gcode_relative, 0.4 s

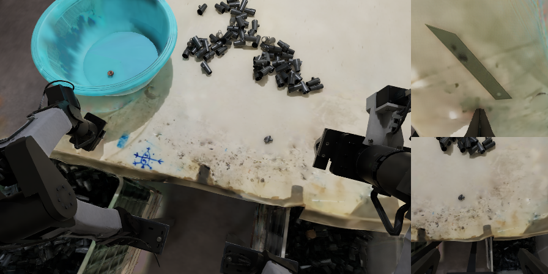R 275 -234 303, 47 -1 -88, -1 -100 1, 92. L 248 393 14, 15 10 -98, 97 -22 12, 0. Camera 103 -8 700, 32 8 -94, 25 -97 0

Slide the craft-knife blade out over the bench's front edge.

T2 G91 G1 X-0.3 Y-0.5 Z-0.8 A-0.3 B0.1 C-0.1 S0.0
